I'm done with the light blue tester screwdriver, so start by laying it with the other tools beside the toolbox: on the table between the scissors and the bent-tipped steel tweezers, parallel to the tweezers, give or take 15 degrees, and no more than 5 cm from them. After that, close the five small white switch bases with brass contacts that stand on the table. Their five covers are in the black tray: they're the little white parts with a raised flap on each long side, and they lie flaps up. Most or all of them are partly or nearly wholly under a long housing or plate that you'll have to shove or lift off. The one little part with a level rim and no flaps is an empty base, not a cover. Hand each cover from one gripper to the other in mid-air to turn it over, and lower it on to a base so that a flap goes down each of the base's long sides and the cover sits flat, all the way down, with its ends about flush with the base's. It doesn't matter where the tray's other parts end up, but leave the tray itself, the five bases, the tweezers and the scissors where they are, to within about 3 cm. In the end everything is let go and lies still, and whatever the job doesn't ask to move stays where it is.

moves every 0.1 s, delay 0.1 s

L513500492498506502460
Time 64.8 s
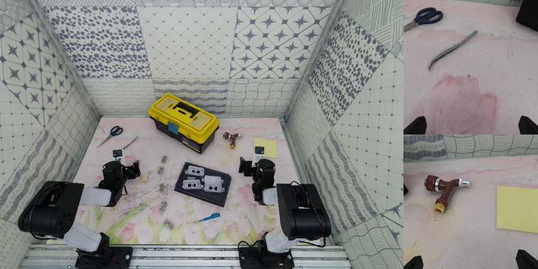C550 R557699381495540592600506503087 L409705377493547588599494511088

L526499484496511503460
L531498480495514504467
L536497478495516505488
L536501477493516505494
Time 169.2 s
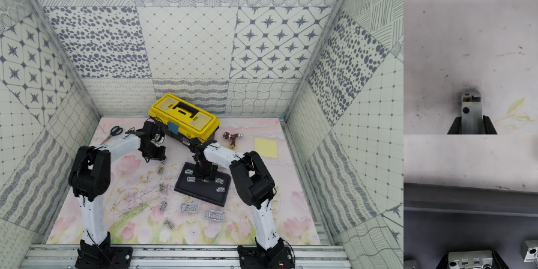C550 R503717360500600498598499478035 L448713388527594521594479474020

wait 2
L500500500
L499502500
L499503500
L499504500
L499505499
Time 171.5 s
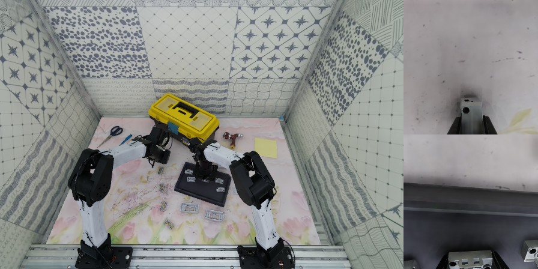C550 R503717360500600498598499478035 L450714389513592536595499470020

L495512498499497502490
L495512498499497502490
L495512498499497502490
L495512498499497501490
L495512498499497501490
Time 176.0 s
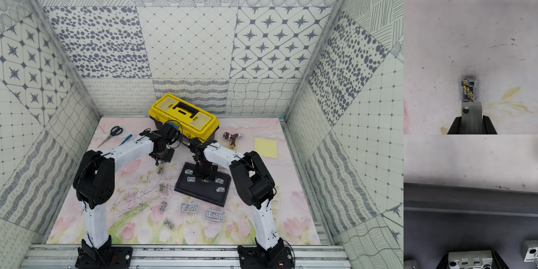C550 R503717360500600498598499478035 L451704384492594533595518473020

L495513496496499504490
L496514496496499503490
L497512496497500502490
L498507497
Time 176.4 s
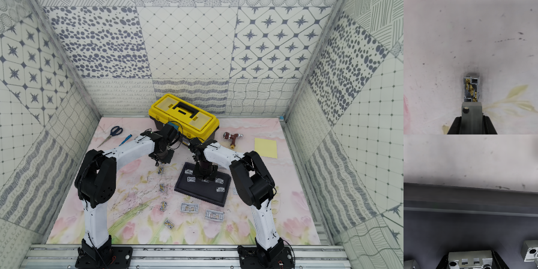C550 R503717360500600498598499478035 L450707383489595531594520473020

L499503498
L499502498
L499502499
L499502499
L499502499
L499502499
hold
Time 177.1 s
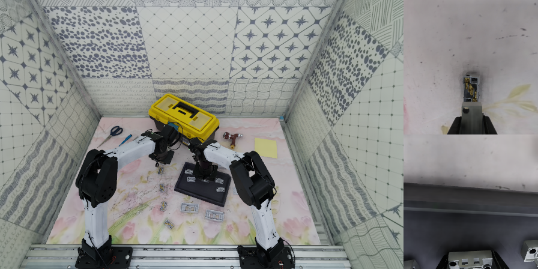C550 R503717360500600498598499478035 L450708383488595530594520473020

hold
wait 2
L499502506501499500490
L498505509
L498506511
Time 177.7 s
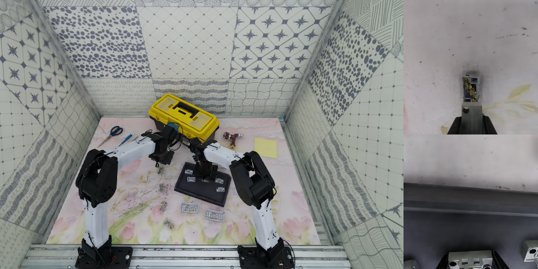C550 R503717360500600498598499478035 L450708383488595530594520473020

L498506512502499499490
L498503513503499499490
L499502513504499499490
L500502510
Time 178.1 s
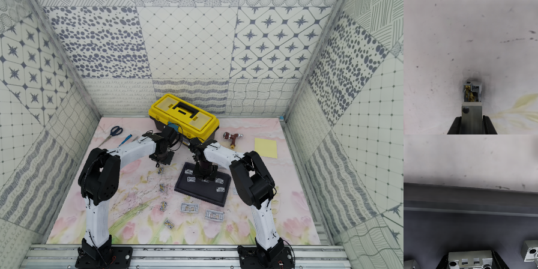C550 R503717360500600498598499478035 L450711385488595531594520474020

L499503507
L498504505
L498504504
L498506503
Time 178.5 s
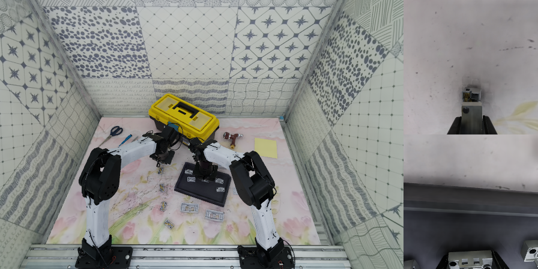C550 R503717360500600498598499478035 L450711386489594532595520474020

L497506502
L497505501
L497504501
L497503501
